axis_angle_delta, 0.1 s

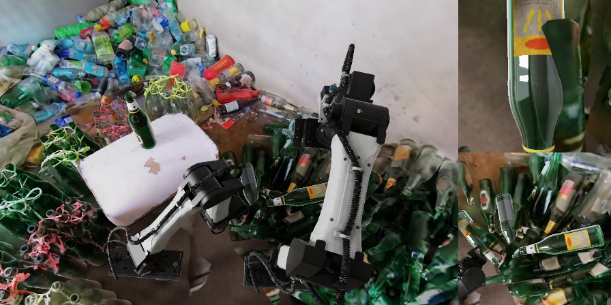R 281 -245 315, 47 1 -88, -2 -100 -2, 94. L 253 8 -159, 54 10 -83, 57 -77 28, 84. Camera -116 -38 853, 53 2 -85, 7 -100 2

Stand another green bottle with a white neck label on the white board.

right position: 0.0 0.0 0.0
left position: 1.0 0.2 -0.4; rotation: -0.67 -0.74 0.01 0.5; gripper: 8.3
